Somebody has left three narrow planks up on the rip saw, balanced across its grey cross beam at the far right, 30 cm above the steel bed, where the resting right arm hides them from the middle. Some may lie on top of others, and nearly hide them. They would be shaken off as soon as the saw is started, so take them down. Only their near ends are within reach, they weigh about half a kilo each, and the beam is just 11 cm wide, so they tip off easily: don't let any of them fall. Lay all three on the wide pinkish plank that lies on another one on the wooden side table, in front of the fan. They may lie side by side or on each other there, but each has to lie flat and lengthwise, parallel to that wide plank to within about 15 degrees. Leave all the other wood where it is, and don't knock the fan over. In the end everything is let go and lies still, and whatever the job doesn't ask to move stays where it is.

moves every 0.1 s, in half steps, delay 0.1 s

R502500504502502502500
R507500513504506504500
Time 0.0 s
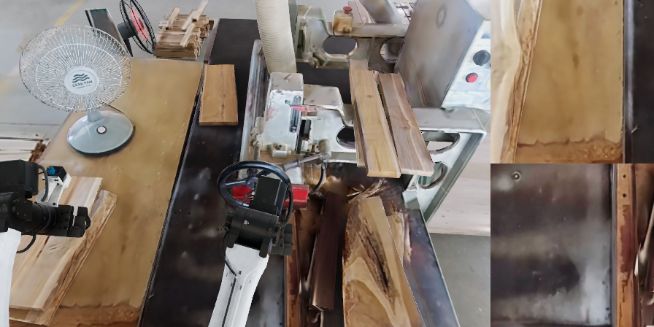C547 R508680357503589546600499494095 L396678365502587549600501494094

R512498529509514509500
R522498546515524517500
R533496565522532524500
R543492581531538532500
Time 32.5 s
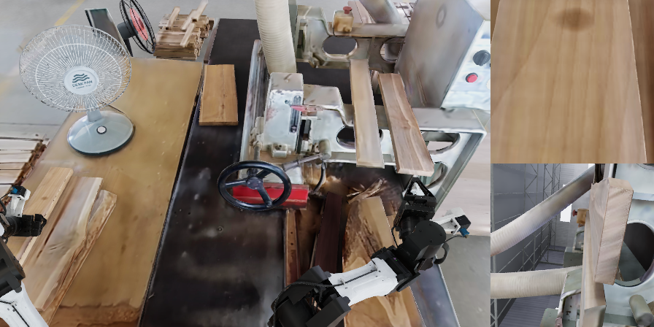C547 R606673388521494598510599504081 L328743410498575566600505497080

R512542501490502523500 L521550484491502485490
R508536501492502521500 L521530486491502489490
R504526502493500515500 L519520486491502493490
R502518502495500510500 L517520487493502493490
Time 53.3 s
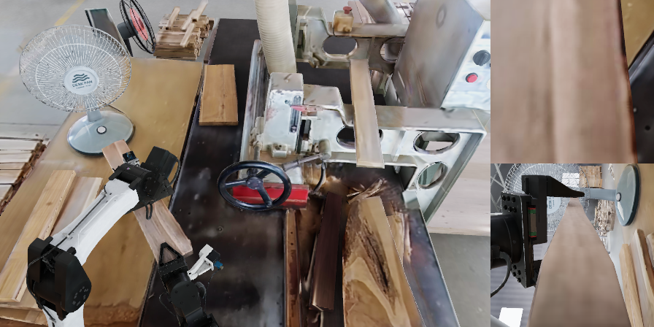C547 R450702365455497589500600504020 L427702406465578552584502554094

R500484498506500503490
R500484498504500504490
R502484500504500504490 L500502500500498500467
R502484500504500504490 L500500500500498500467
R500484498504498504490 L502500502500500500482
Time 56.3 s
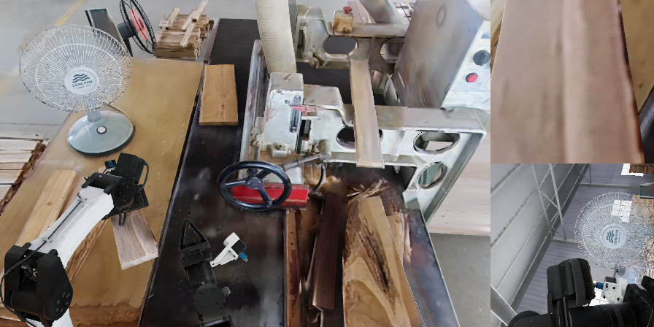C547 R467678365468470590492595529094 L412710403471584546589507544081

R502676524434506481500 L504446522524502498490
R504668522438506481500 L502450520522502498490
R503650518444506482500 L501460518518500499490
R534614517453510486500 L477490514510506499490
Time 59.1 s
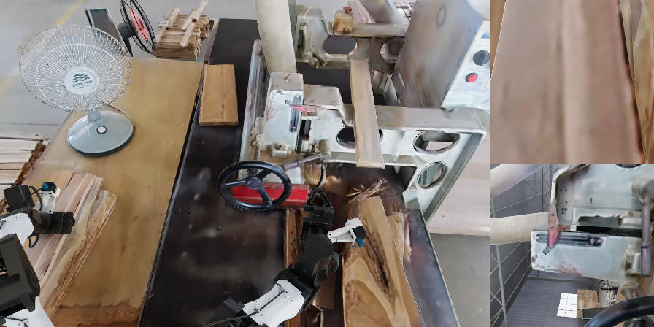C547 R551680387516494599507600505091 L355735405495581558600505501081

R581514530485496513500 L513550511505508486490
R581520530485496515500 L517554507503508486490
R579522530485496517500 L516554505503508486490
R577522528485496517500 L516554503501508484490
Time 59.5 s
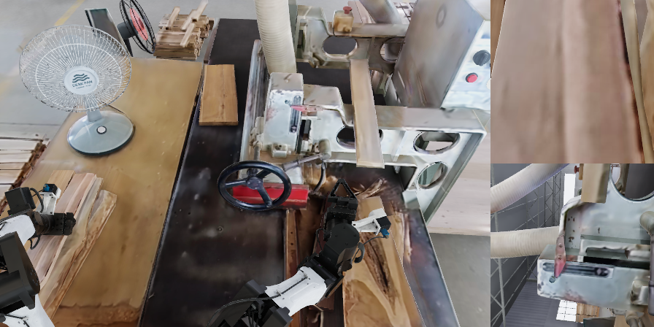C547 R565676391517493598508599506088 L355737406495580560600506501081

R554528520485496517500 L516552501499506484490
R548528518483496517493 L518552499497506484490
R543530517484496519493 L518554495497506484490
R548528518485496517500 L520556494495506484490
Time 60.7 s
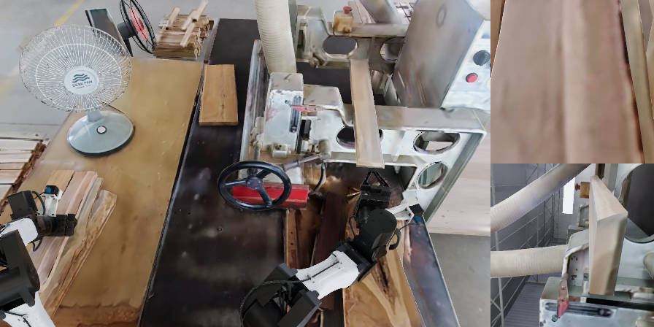C547 R582673396517493598509599506081 L355740408495577563600507500081

R517538507486498519500 L521564484489504483490
R512538505486498519500 L523562484489504483490
R510538503486498519500 L523560482488504481490
R508536505487496517500 L523560482488504481490
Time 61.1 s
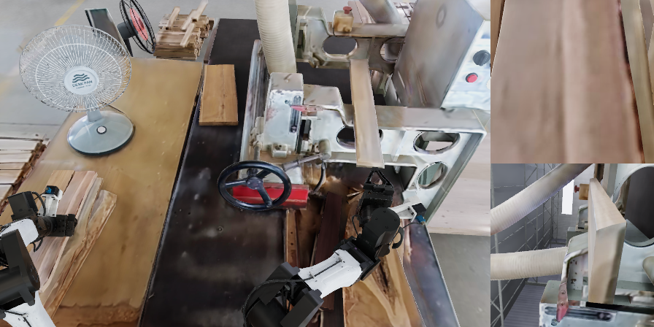C547 R583673397517493598508600505081 L354740408495577564600507500081

R508536503487496517500 L523560482488504481490
R508536503487498517500 L523560482488504481490
R506534503487498517500 L522556480487504483490
R504530502489498515500 L522548478487504485490
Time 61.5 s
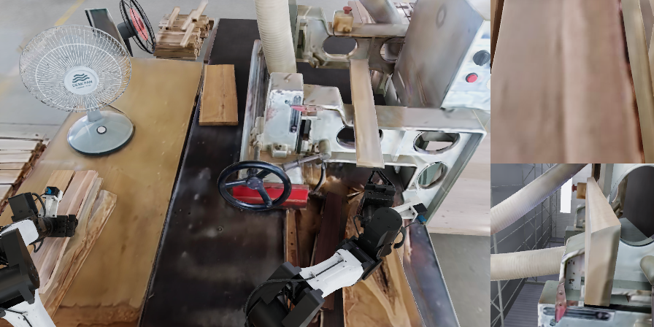C547 R584674397517496598506600504081 L355743409498577564600504499081

R502526502491498513500 L520536478487504489490
R502522500493500511500 L516530479487502493490
R500514500495500506500 L516530479487502493490
R500506500 L514530479487502493490
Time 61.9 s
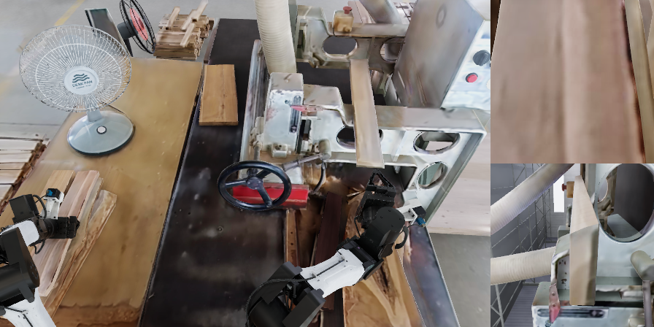C547 R584678397516500599500600500081 L355744409499577564600503499081

L514528479489502493490
L514528481489502493490
R500494500 L515526483489502493490
R500494500 L513524483489502493490
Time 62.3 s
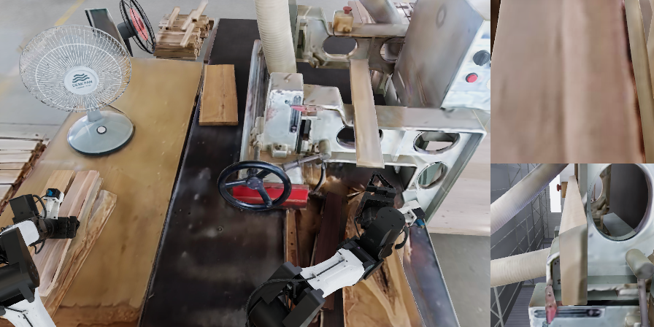C547 R584678397516501599499600499081 L355744409499577564600502499081

R500496500 L513524483489502493490
R500496500 L513524483489502493490
L513524483491502493490
L513524483491502493490
L513524483491502493490
L513524483490502495490
L513524483490502495490
L513524483490502495490
R503496512 L517522483490502495490
R506498524 L523522482492502495490
R509500537500500500493 L521522482492502495490
R510508545500500500493 L516522481490500495490
R507512560498500502493 L511510489492500497490
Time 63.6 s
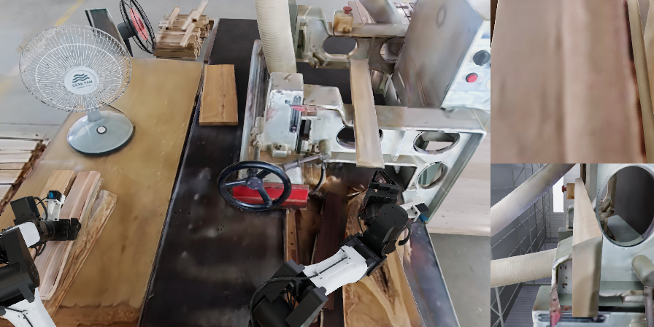C547 R587676400516499599502600501075 L357747407501578563600500498081

R508514570 L503502494
R508514570496502504500 L503502494494500500514
R509516565495502506500 L504502496494500500514
R509522561495504506500 L504502496494500500512
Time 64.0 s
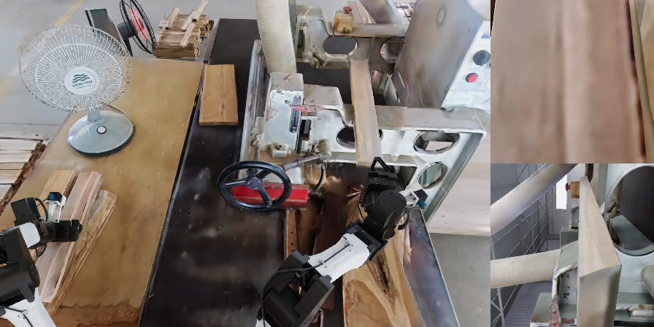C547 R588675411514497599504600502072 L358747406503578562600499496093

R509522559493504509500 L496502496496496502500
R507526560493504509500 L496502498496494502500
R505526560493502509500 L494502498496494500500
R504526554493502507500 L496482494496494500500
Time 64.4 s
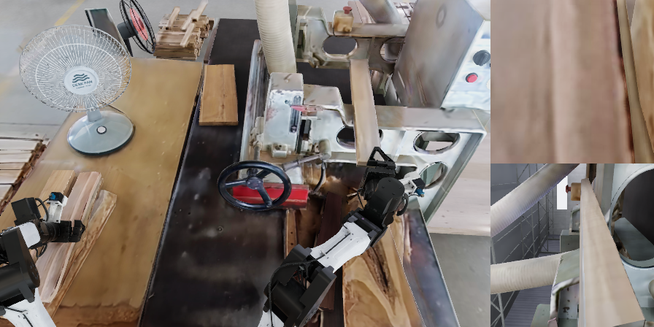C547 R590675420515497599504600503072 L358747406503578562600499496093

R504528548493502509500 L495462490496494502500
R503528538493504509500 L499434486496494502500
R502526530493504509500 L501406484498494502500
R500524526493502507500 L499384490502494504500
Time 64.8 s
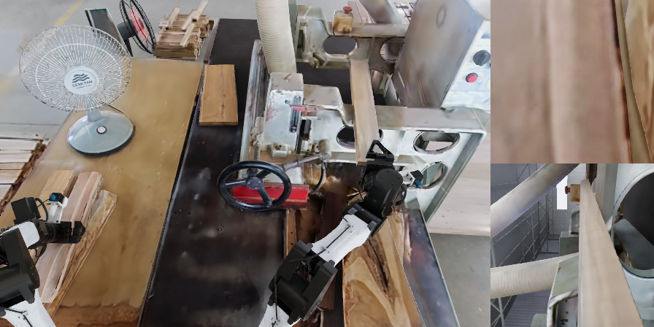C547 R591675425515497599503600502072 L360746402506582556600496496094

R498522520493502507500 L500364504511494507500
R497524514493502507500 L497354518519494510500
R495526512493502507500 L498356526523494512500
R495524510495502506500 L499362534525494512500
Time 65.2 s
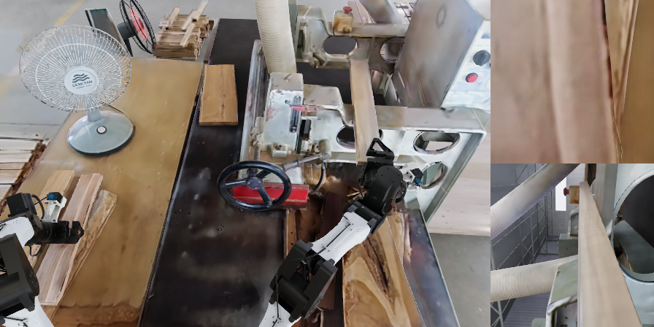C547 R592675426515498599503600501072 L363738397508586550600493496094

R495522510495500506500 L493374539525494514500
R493522511495500506500 L485388539527494514500
R495522510495500506500 L481392540527494516500
R497516506 L479392540530492518500
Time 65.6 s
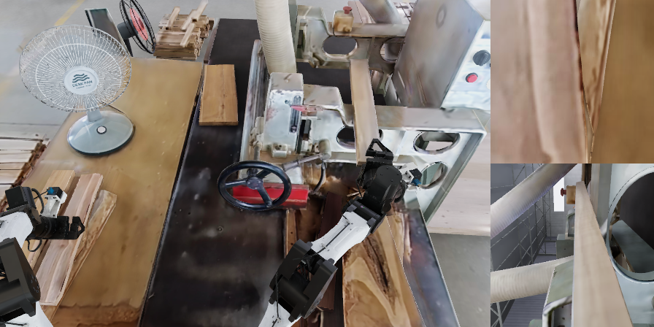C547 R591677427515500599501600500072 L366734396510587548599491496094

R500510502 L479386544532492517500
L480384546532492519500
L478384548532494519500
L476384546532494519500
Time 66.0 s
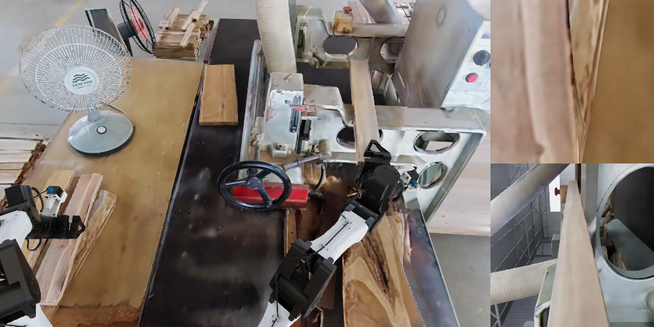C547 R591678428516501599500600499072 L367731396511587548599490496094

L474392544532492519500
R502498500502500500460 L473398542532492519500
R502498498502500500460 L474400544532492519500
R502498498502500500460 L474404544532492519500
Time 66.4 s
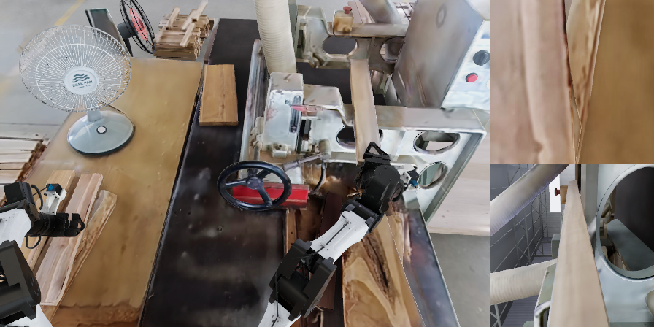C547 R591678428516501599500600499033 L367729396511587548599490496094

R500498500502500500467 L474404546532492519500
R502498500502500500476 L472402546532492519500
R500498500502500500477 L472412544530494520500
R500498500502500500477 L475438534523496516500
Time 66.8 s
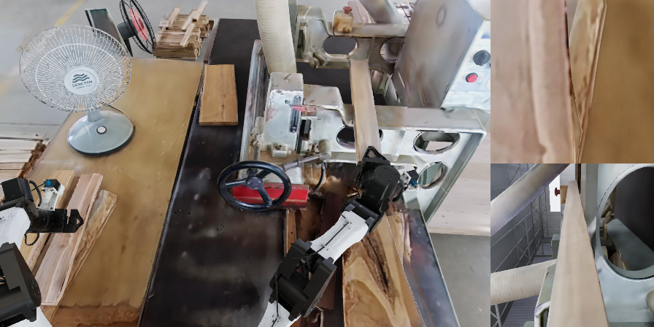C547 R591678428516501599500600499023 L366721399506584555600495497094

R500498500502500500477 L484472521515496509500
L491498513506498503500
L497504506
L498508502
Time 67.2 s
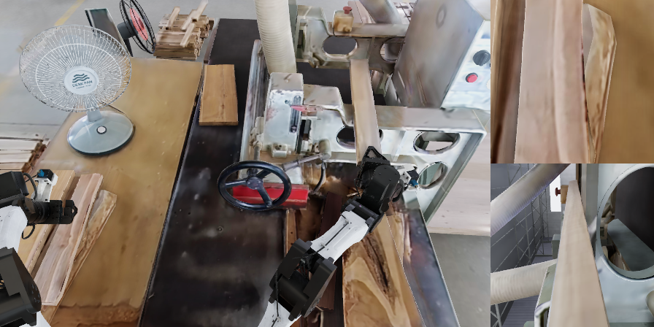C547 R591678428516501599500600499023 L363716402501580560600499499094

L502510498
L502512498
L502512496
L504512496
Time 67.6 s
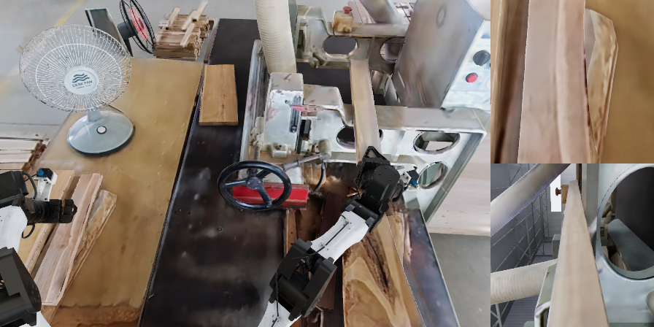C547 R591678428516501599500600499023 L363716402501579561600500499094

L504512496
L502510498
L502506500
hold
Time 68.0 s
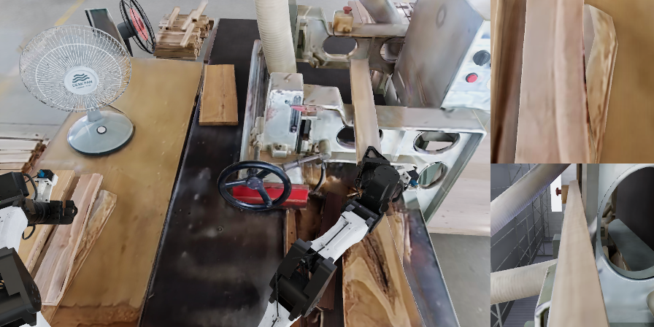C547 R591678428516501599500600499023 L363717402501580560600499499094

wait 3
R498486496502500498490
R496474494504500496490
R489446487509500489490
R484418481515500485490
R482410479515500483490
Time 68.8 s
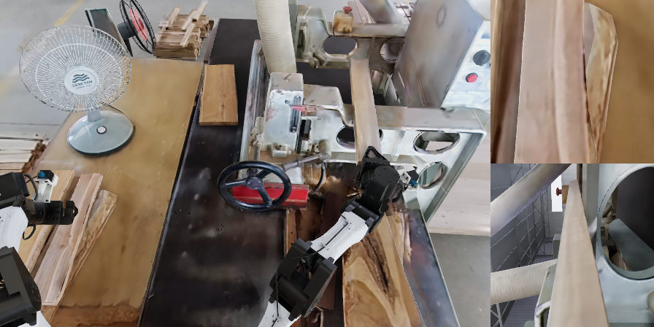C547 R591679428516500599501600500023 L363718402502580560600499499094

R476382474520500480490
R469352466524500474490
R469354466524500474490
R471356468524500474490
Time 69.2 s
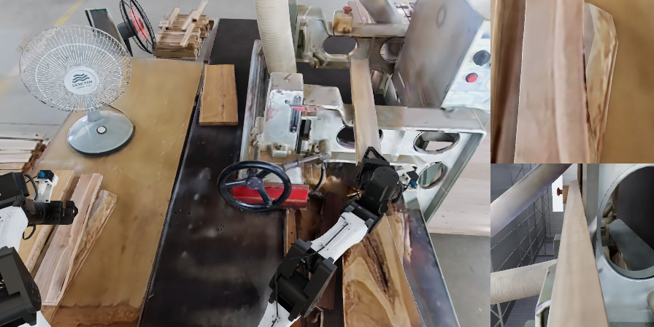C547 R590679427516500599500600500023 L363718402502580560600499499094

R471358470524500474490
R473358470524500474490
R473358470526500474490
R473358470526500474490
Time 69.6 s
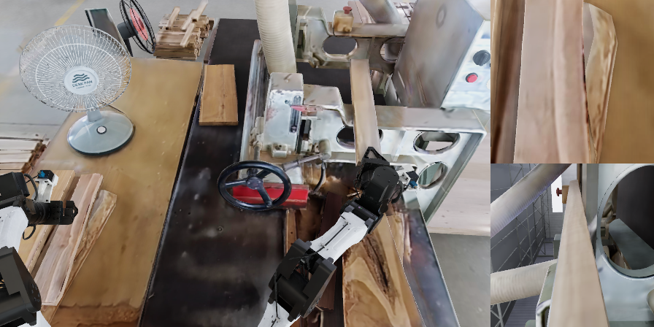C547 R590678427516501599499600499023 L364718402502580560600499498094

R474360472526500474490
R467334469531500467490
R469340470531500467490
R476356474530500469490
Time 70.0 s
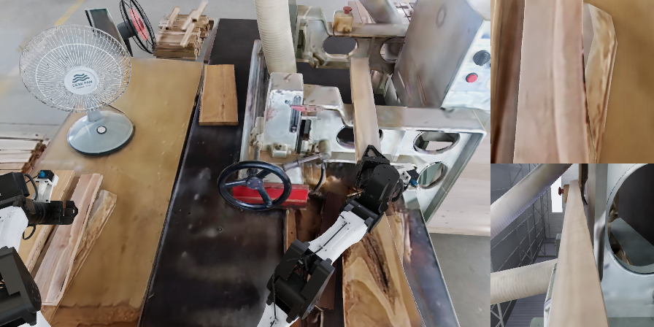C547 R589674426516500599500600500023 L364718402502580560600499498094

R480378478528500472490
R471380470530498471490
R459372459532498471490
R452362452534496471490
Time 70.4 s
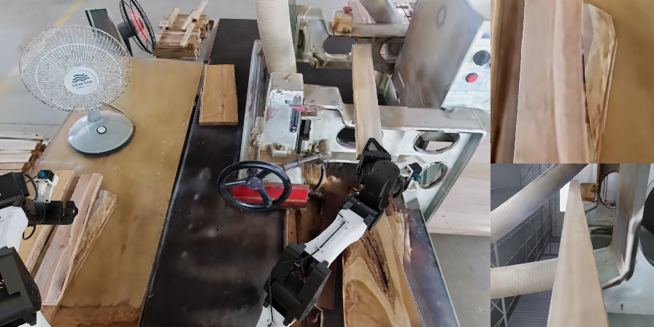C547 R587667424516496599503600504023 L364718402502580560600499498094

R456364457534498471490
R448366448538496471490
R433378435538494475490
R426392426536492479490
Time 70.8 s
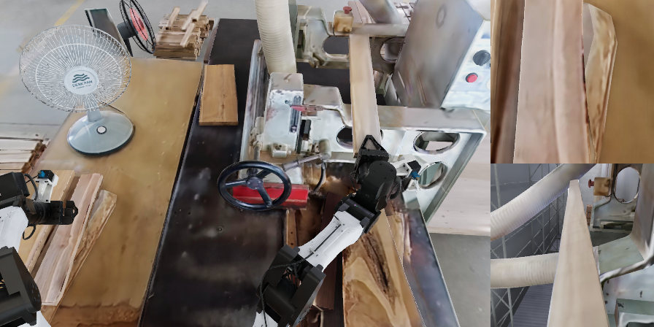C547 R581659418514489598506599510023 L364718402502580560600499498094

R422402424535492483490
R420406424535490483490
R419410420535492485490
R439416439533494483490
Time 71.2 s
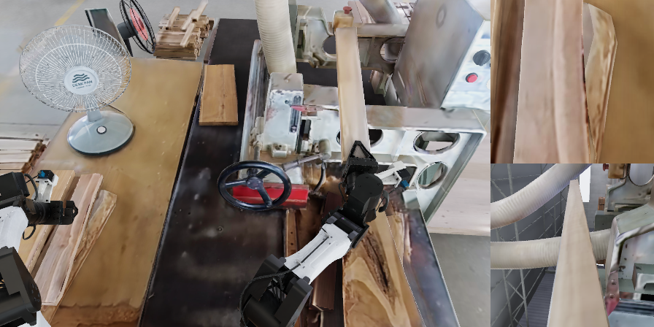C547 R570656408510485598502599515023 L364718402502580560600499498094

R441418437533494485490
R440424435533496487490
R434436423531496491490
R447438438527498490490
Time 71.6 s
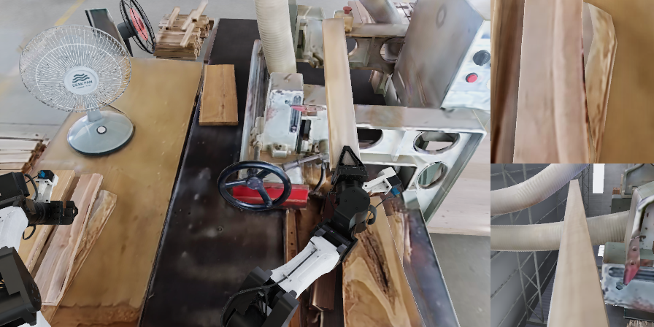C547 R560652400506478597499598522023 L364718402502580560600499498094

R445440442527496488490 L504496500
R441444443527496490490 L508492499500498500500
R431456435527496492490 L512488499500496502500
R450460452523498492490 L508488497
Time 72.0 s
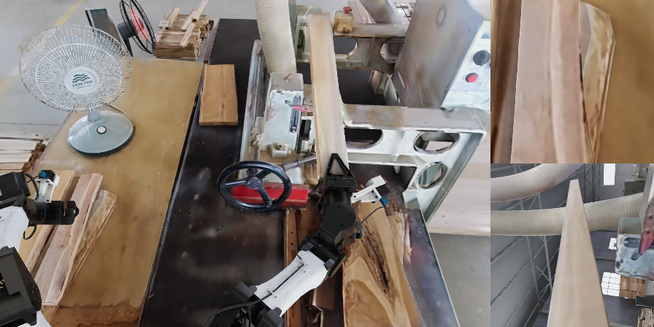C547 R551650391502473596497596527023 L365718402503580560600498497094

R447464462521496492490 L508482495500492502500
R437472469521496492490 L509476493502488502500
R423488466520494494490 L515468491502486502500
R444486476518496495490 L511468491504488504500
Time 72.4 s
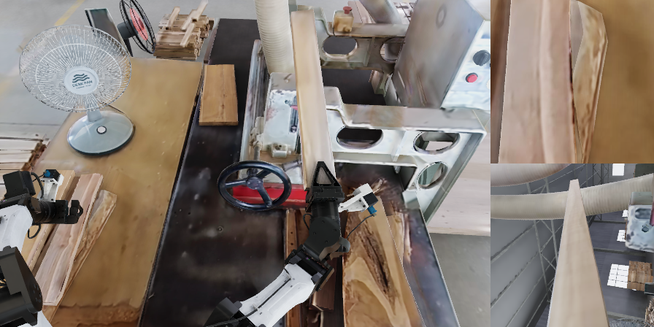C547 R540651386497470595496595530023 L368718403503581559600498499094

R446486480518498495490 L513464489504486504500
R446488482520498494490 L515464487502482504500
R436498479520498496490 L523464486500482504500
R451492484518500497490 L517468485500484502500
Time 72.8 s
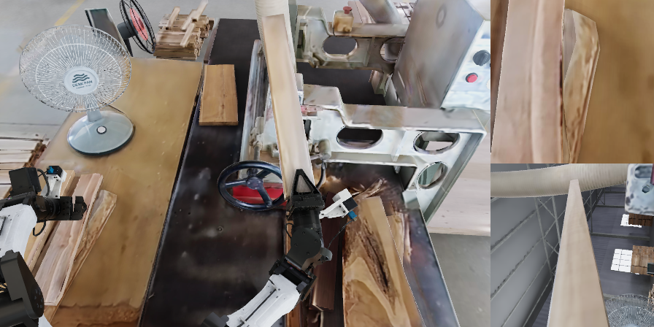C547 R529654383489469594493595531023 L373714403500580560600498502094

R451490484518502497490 L519464484502480504500
R450490482520504496490 L523456484502476504500
R440498481520502496490 L535448485504476504500
R459492485518504497490 L523454486504478504500
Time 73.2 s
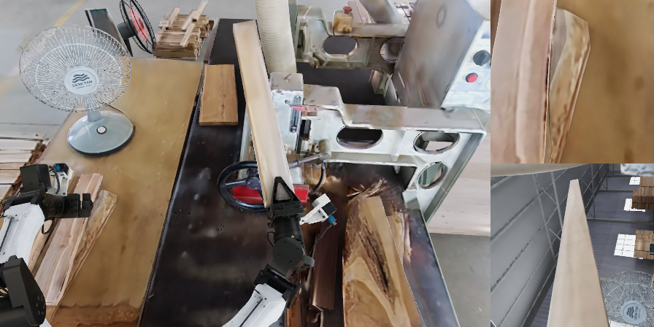C547 R516657381483468593490595531023 L379711402497581559600499507094

R461496487516506495490 L517450487504476504500
R461502487516508495490 L517448487504474504500
R449512484514506495490 L527442488504474504500
R465504489514508495490 L519448486506478503500
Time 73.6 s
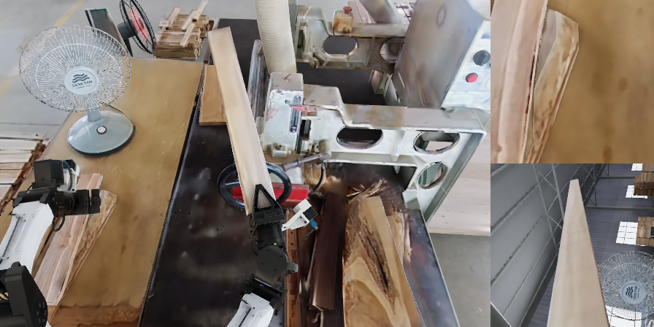C547 R507661379478468592489595530023 L385707402494581558599499512094

R465510491511508493490 L515446485506476503500
R467514493509510493490 L517448483504472504500
R459526491505508494490 L527444484504472506500
R472518496506508496490 L517450487506476505500
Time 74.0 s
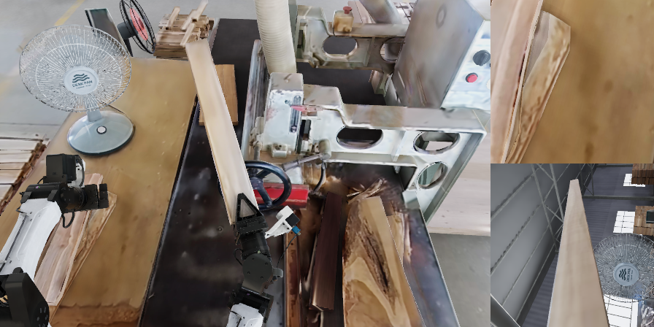C547 R496667376472470591489595529023 L393701402490581558598499519094

R470524498503508494490 L513456483504474504500
R468530499502510494490 L512456481504472504500
R460540497500510494490 L521448484504472506500
R472528500500510494490 L515458487504476506500
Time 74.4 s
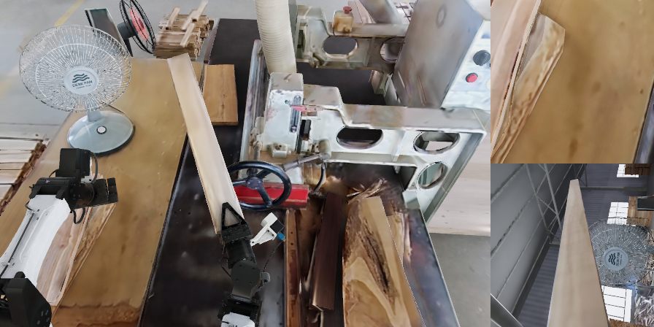C547 R487675375468474591490597524023 L399695401485580558597499526094

R470528500500508494490 L511470489502474504500
R468528499502508494490 L511484489498472504500
R457532495502508494490 L521482492498472504500
R468518497505506494490 L515486493500478506500
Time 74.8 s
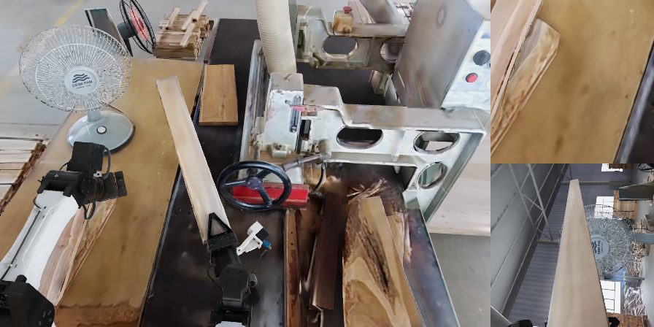C547 R480683374466481592491598517023 L404691401482579558595499532094

R464516497505504494490 L511488493500476506500
R461514495507504493490 L512490495500474506500
R451518494507504493490 L522486500500472506500
R464508497509502493490 L516490497500478506500
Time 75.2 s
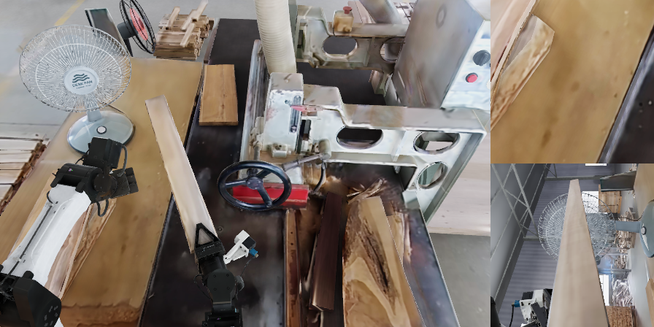C547 R470693371462489592493599509023 L412688402478579557593499538094

R457504493510498495490 L508498495500478506500
R451498490514496497490 L504504498501476508500
R443496487514496499490 L508502503501478508500
R453486490516496499490 L506502503501482508500
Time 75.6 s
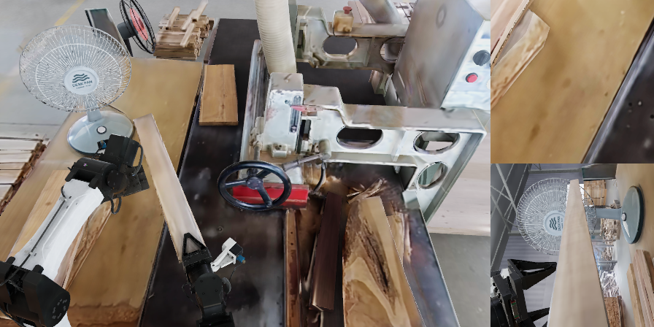C547 R463700370459496591496600503023 L417688402475580555591499542094

R459474489520494500490 L498502500501482508500
R467460491524496504490 L492498499503482508500
R471454492525498506490 L494496500503484508500
R473452492525498506490 L494498500503486508500
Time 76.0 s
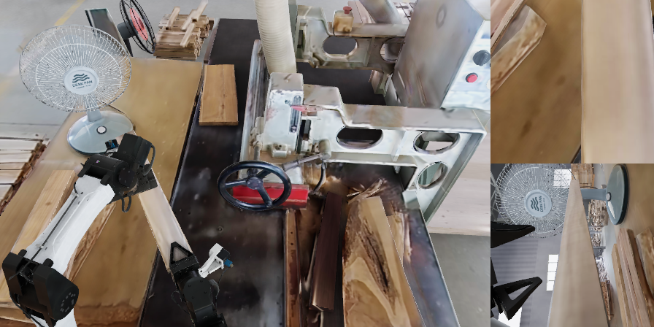C547 R454705366453501588499600498023 L421689403473580554589499546094

R477450492527498506490 L492500501503488508500
R480450496527498508490 L490500499503488508500
R484450497525498508490 L490498499503488508500
R484450497525498508490 L490498501503488508500
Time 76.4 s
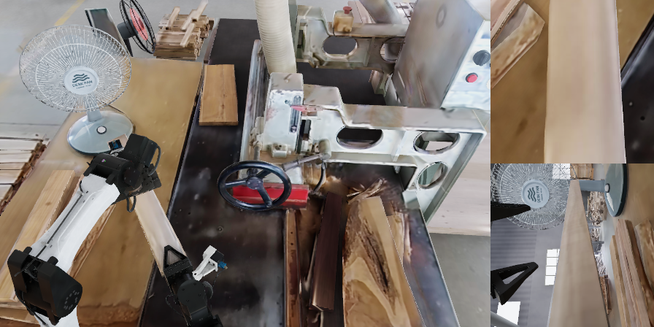C547 R451706365451502587500600498023 L422690403472580553588499547094

R484448495525498508490 L492498503503490508500
R479448494525496508490 L492500503503490508500
R484448495525496510490 L490498501503490508500
R490448499525498510490 L486496499503490508500
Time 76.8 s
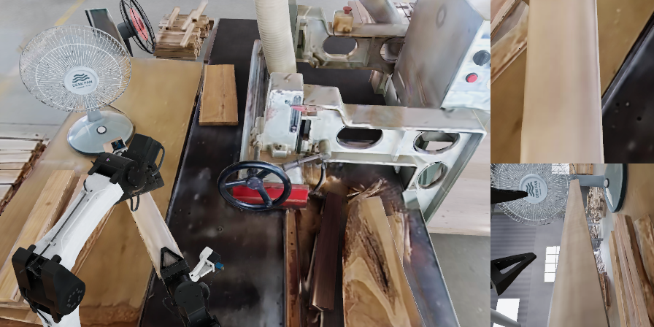C547 R448706364449502586501600498023 L424691404472580553587499549094

R494448500525500510490 L482494497503490510500
R496446500525500510490 L480494498503492510500
R496446500525500510490 L482496497501492510500
R494446500525500510490 L484496499501494508500
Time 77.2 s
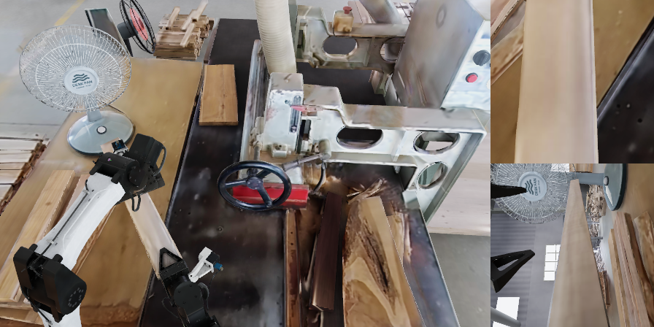C547 R448707364449502586501600498023 L423690404469579553586500550094

R496444500525500510490 L490498499500496504500
R498444498523500510490 L494500498
R500442498523500510490
R502444498521500512490
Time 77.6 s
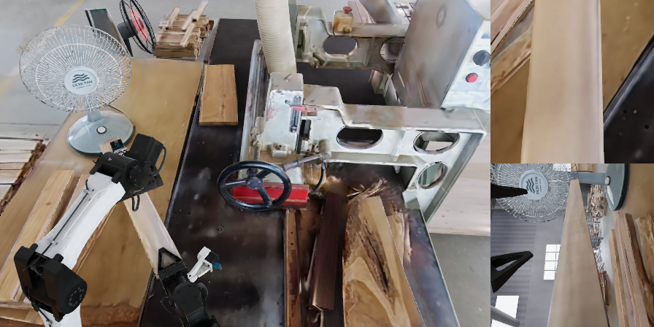C547 R447706364449500586501600501023 L422690404467578553586502552094

R502448500519500512490
R500450498517500511490
R500454500517500511490
R500456500515500511490
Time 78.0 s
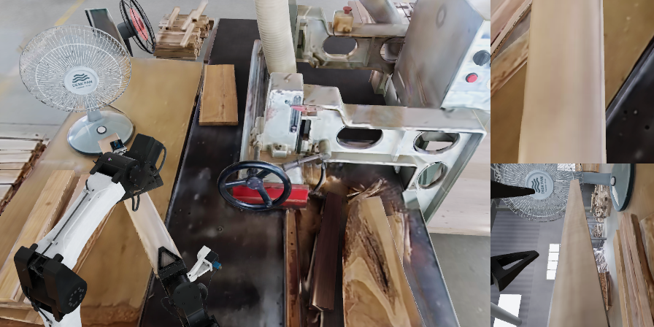C547 R447705364449499586501600502023 L422690404467578553586502552094

R502456500515500511490
R502456500515500511490 L498512504
R500456500515500511490 L495522510
R502456500515500511490 L495534518
R500456498515500511490 L492538527504504498500
